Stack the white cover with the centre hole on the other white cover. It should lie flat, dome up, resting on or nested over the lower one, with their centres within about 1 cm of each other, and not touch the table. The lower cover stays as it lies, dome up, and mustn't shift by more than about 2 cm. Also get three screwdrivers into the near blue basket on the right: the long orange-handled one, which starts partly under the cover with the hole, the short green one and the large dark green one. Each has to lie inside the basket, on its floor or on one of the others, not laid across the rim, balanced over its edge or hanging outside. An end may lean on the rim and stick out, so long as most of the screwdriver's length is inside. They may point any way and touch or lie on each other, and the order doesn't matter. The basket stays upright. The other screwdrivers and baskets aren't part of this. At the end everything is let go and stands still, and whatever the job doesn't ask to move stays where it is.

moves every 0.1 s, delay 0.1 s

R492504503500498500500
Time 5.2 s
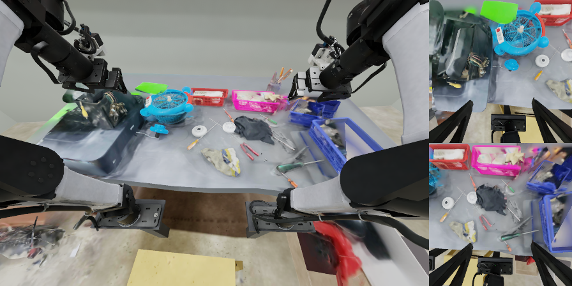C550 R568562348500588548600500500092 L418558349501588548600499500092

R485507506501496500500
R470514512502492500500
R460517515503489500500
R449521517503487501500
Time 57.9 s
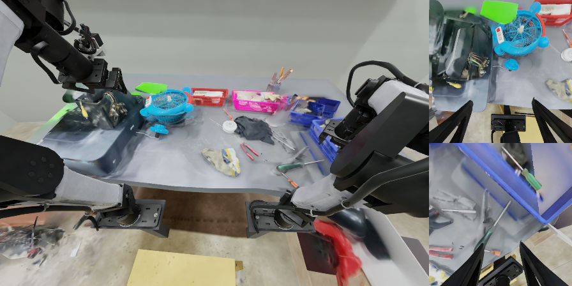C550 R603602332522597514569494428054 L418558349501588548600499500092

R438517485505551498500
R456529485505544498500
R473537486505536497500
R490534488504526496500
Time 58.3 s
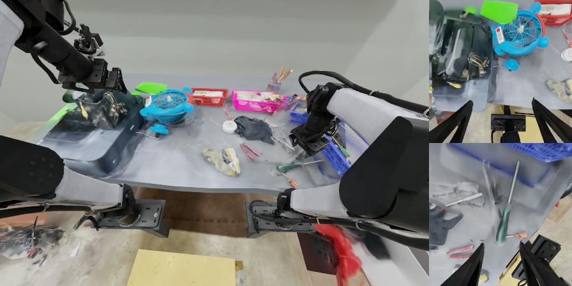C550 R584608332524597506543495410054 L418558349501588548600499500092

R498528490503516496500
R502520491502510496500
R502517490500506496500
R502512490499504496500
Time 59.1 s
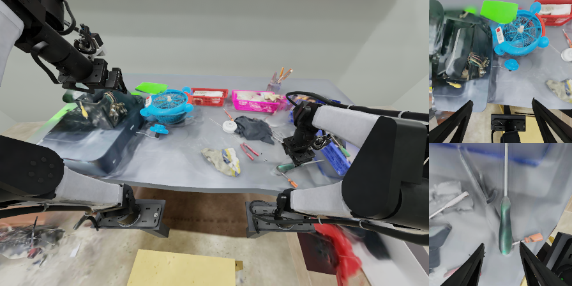C550 R581621330525597504522498403054 L418558349501588548600499500092

R502502492500501496500
R502502492500501496500
R502502492500501496500
R502501493500501496500
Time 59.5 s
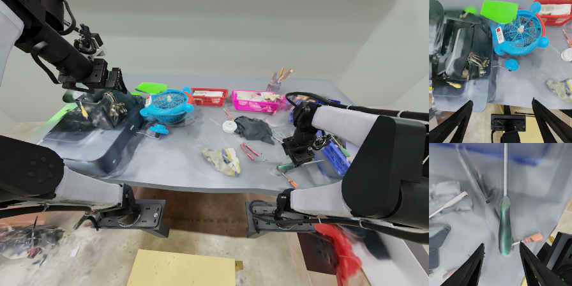C550 R581621330526597504522498402054 L418558349501588548600499500092

R502501493500501496500
R502501493500501496500
R502501493500501496500
R502501493500501496500
R502499494500501497500
R502497497
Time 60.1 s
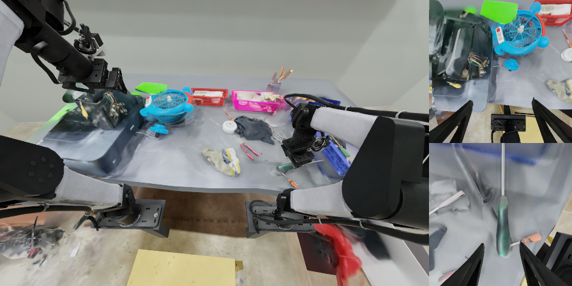C550 R581622329527596503522496403054 L418558349501588548600499500092

R501498498
R501498498
R500498498
R500499499
hold
R500499498
R500499498
R500499499
R500499498
R500499498
R500499498
R500499499
R502507499
R503516499
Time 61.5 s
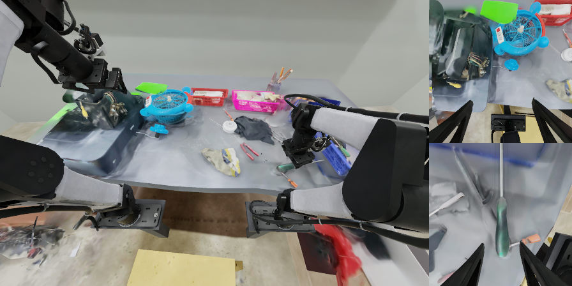C550 R582622329528596503521497402054 L418558349501588548600499500092

R503522498
R502524497
R502521496
R502516495
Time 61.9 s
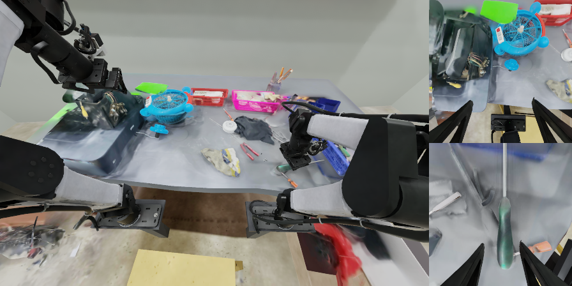C550 R582628330529596505521499402054 L418558349501588548600499500092

R502512496
R502509497
R502507497
R502505497
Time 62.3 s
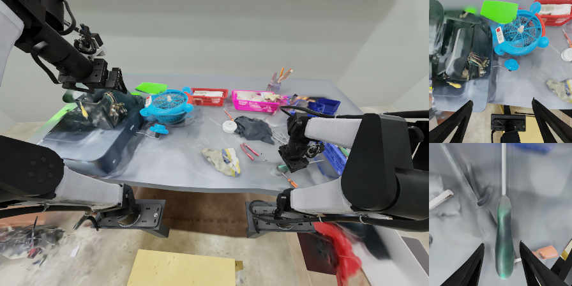C550 R582631329529596505521499402054 L418558349501588548600499500092

R502504497
R502503497
R502503497
R501503498
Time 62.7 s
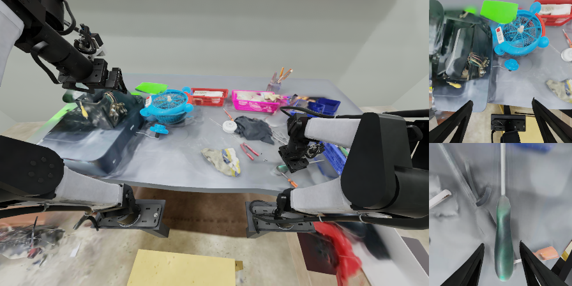C550 R582631329529596504521498402054 L418558349501588548600499500092

R501502498
R501502498
R501502498
R501502498
R501502498
R501502499
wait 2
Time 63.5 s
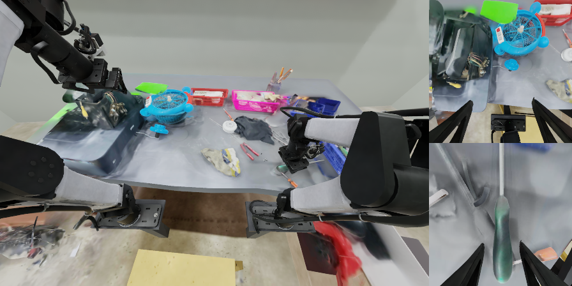C550 R583632329529596503522497402054 L418558349501588548600499500092

hold
hold
R500500500500500500460
R500500500500500500460
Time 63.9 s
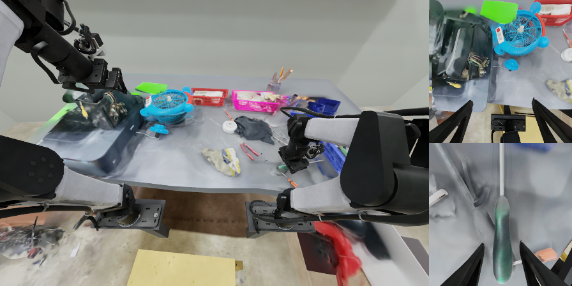C550 R583632329529596503522497402044 L418558349501588548600499500092

R500500500500500500466
R500500500500500500476
R500500500500500500476
R500500500500500500476
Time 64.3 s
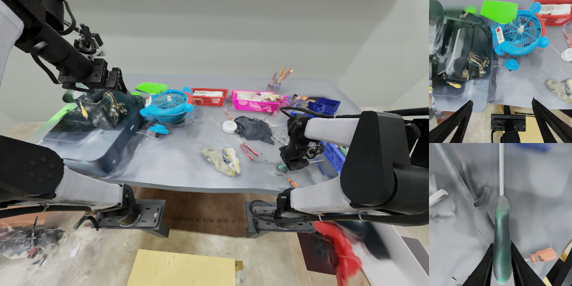C550 R583632329529596503522497402025 L418558349501588548600499500092

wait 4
R498490505503500499490
R497480511506500499490
R492460510506500499490
R487441511507500499490
R490425507508496499490
R494420497506492499490
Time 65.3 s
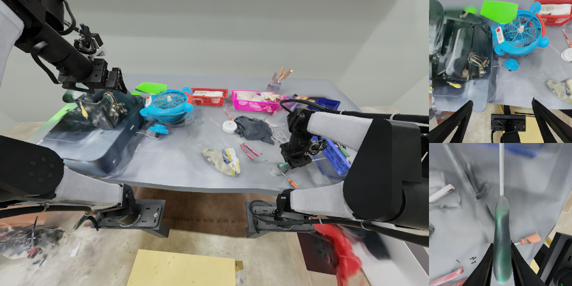C550 R580622327528596501524494403025 L418558349501588548600499500092

R513435494506481499490
R530451498506471500490
R545465501503462500490
R549470505502455500490
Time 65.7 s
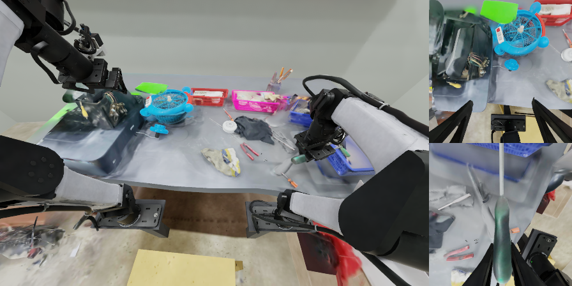C550 R586605323527596506535496406025 L418558349501588548600499500092

R553474512502450500490
R557477520503447500490
R561480525504446500490
R563480527505447500490
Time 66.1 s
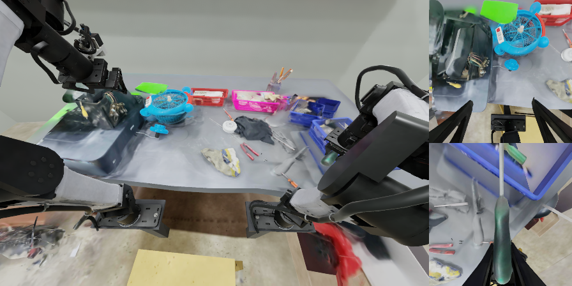C550 R606601321520597512566496425025 L418558349501588548600499500092

R566480530506448499490
R568480531507449499490
R569483532508450499490
R571485532508451498490
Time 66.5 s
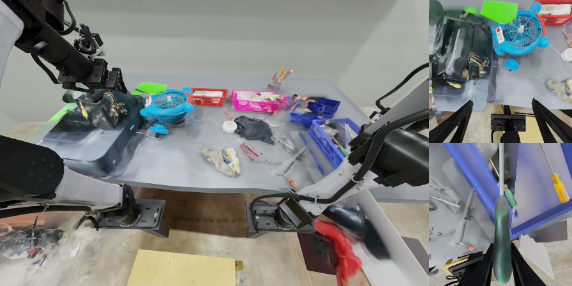C550 R626599325510598518589499455025 L418558349501588548600499500092

R562502530509457497490
R553518527509463497490
R529530519507474498490
R513534515507483499490
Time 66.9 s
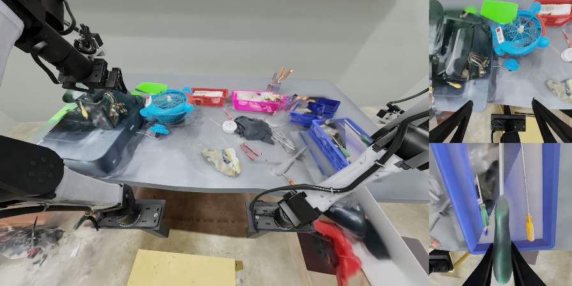C550 R651605331499597522600501498025 L418558349501588548600499500092

R501526511507490499490
R494522508505495502490
R494515507505497503490
R494515506504498503490
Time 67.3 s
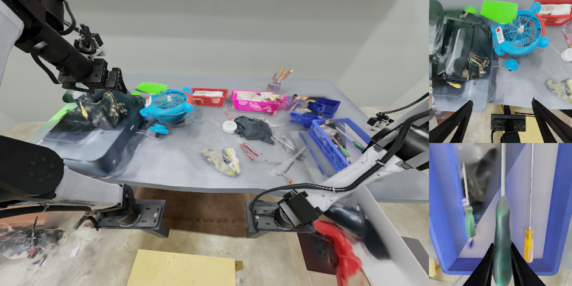C550 R654613332500597525600498508024 L418558349501588548600499500092

R494517506503498504490
R494518506503498504490
R494517505503498505490
R494517505503498505490
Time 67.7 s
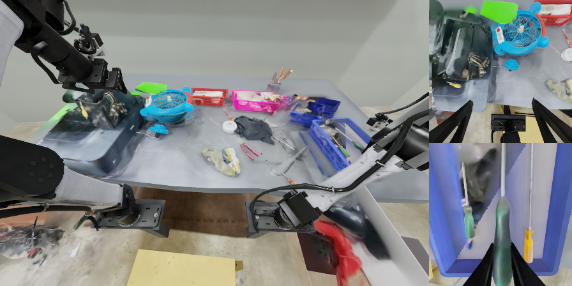C550 R654614333502597526600496508024 L418558349501588548600499500092

R494517506503498506490
R494517506502498506490
R494517506502498506490
R494517506502498506490
R494517506502498506490
R494517506502498506490
R498506509503498503490
R503496512504498501490
R500492518504498502490
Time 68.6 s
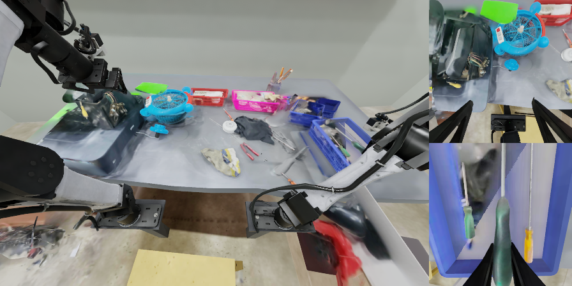C550 R654614333502597526600496508024 L418558349501588548600499500092

R498488524504498503490
R496496519504499503490
R495506515504499502490
R493510510503500503490
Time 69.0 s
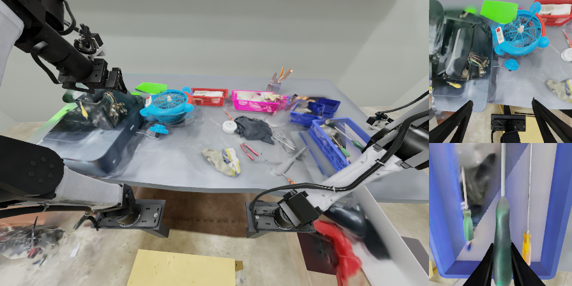C550 R655614334501597526600497509024 L418558349501588548600499500092

R490513507503500504490
R490511505502500504490
R489509505501500504490
R489506506500499504490
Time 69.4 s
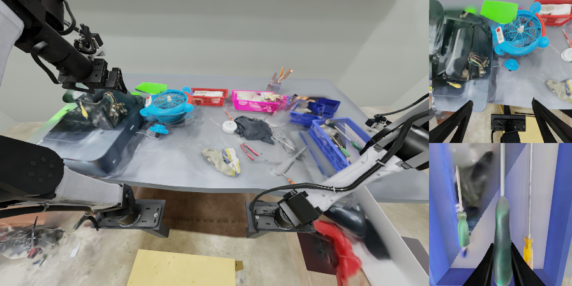C550 R655616335500596528600497508024 L418558349501588548600499500092

R489506505500499504490
R490506506500499504490
R489506506500499504490
R489506506500499504490
R490506506500499504490
R490506506500499504490
R490506506500499504490
R489506506500499504490
R489506506500499504490
R490506505500499504524
R490506505500500504524
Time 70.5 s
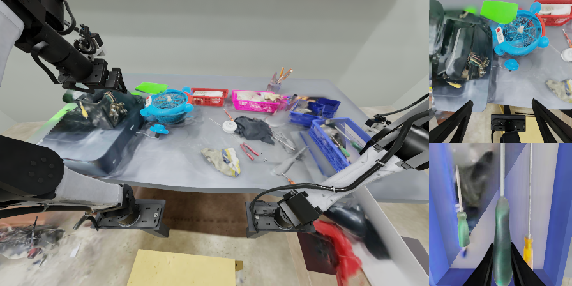C550 R655617335500596528600497508025 L418558349501588548600499500092

R491505506500499503519
R494501506
R496500505
R496500505
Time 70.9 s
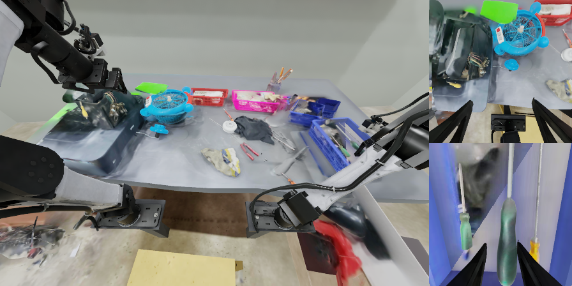C550 R653618335499596527600499509046 L418558349501588548600499500092

R502489508503501499500
R508478511504500496500
R507457511505500495500
R507438510505500495500
R497434505504500497509
R491438501504500498509
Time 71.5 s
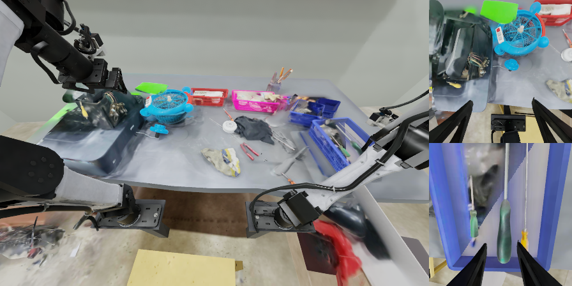C550 R654607335500596528600497509048 L418558349501588548600499500092

R484454497503500500505
R484461496503501498500
R485467497504501497500
R487466497505501496500
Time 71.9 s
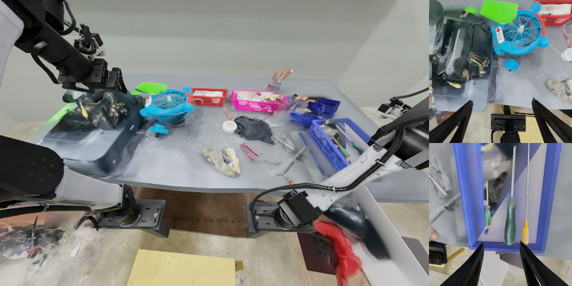C550 R650597333496597526600501510055 L418558349501588548600499500092

R487471497504501497500
R488478498504500498500
R490484500503500499500
R492484501503500498500
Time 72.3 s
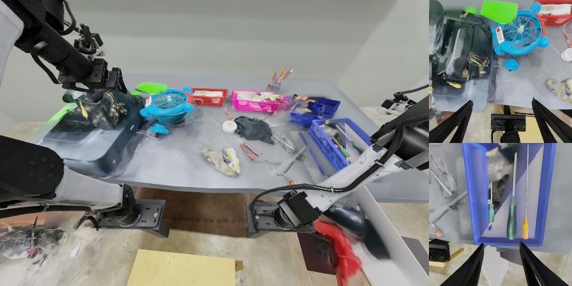C550 R648593332498596527600499510055 L418558349501588548600499500092

R493483502504500498500
R494483501504500498500
R494482502504500497500
R494482502504500497500
R494482502504500498500
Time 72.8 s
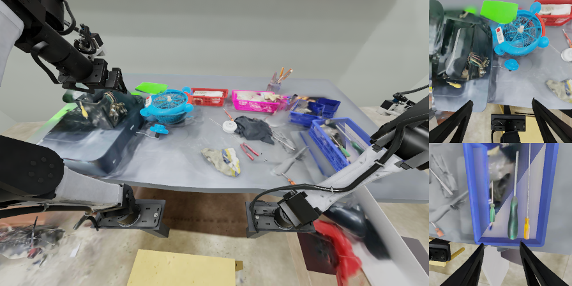C550 R647594332498596526600500510055 L418558349501588548600499500092

R494482502504500498500
R495482503504500497500
R495482503504500497500
R495482503504500497500
R495482502504500497500
R495482502504500497500
R496484502504500498500
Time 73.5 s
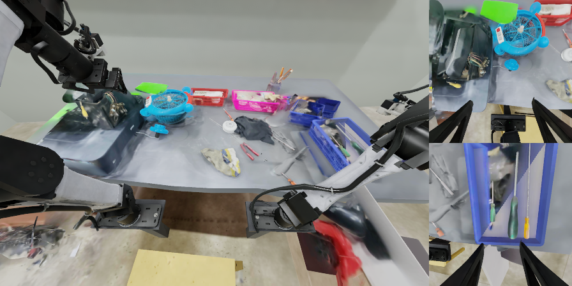C550 R647593332498596527600499510055 L418558349501588548600499500092

R496488502503500499500
R497489503503500499500
R497489503503500499500
R497489503503500499500
R497489503503500499500
R498489503503500499500
R498489503503501499500
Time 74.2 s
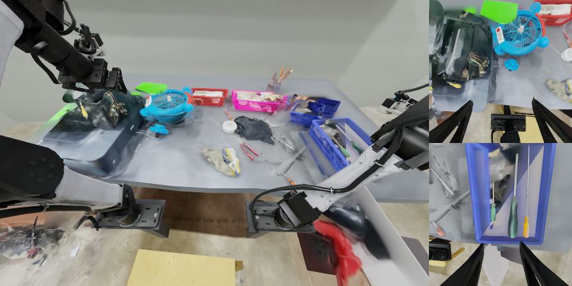C550 R646592331498596527600499510055 L418558349501588548600499500092

R499489503504501498500
R499489504504501498500
R498489503503500498500
R498490503503500499500
R498491503503500499500
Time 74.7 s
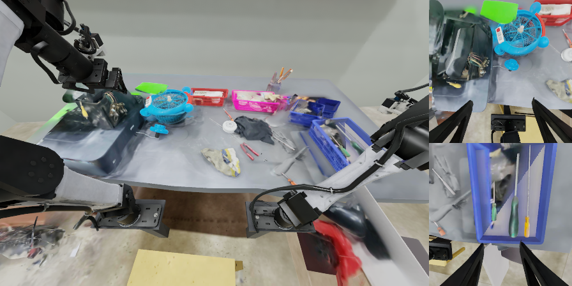C550 R646591331498596527600499510055 L418558349501588548600499500092

R499491504503501498500
R499490504503500498500
R498491503503501499500
R499491503503501499500
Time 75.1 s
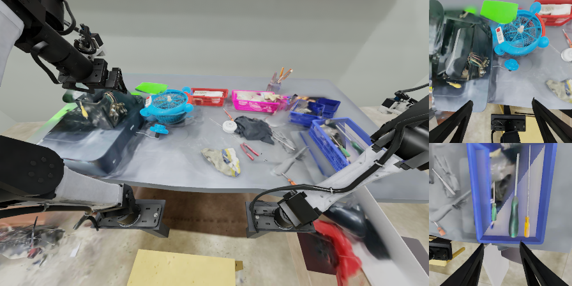C550 R646591331498596527600499510055 L418558349501588548600499500092

R499491503503501499500
R499490503503501499500
R499490503503500498500
R500490504503500498500
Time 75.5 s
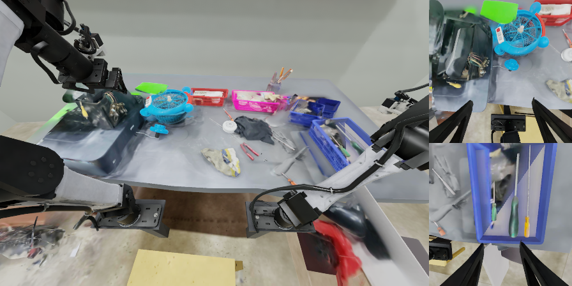C550 R646591331498596527600499510055 L418558349501588548600499500092

R499491504503500498500
R500491503503501498500
R499491503503501499500
